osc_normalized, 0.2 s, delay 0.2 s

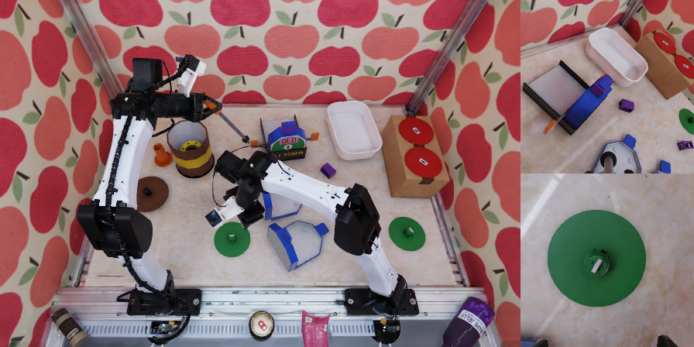R 214 100 122, -14 24 -96, 81 58 3, 65. L 426 157 357, 44 -77 -46, -63 -63 45, 20. Camera -141 50 963, 51 -1 -86, 0 -100 1

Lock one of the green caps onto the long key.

[-0.001, -0.003, -0.003, -0.003, 0.001, 0.001, -0.39, 0.000, 0.000, 0.000, 0.000, 0.000, 0.000, 1.00]
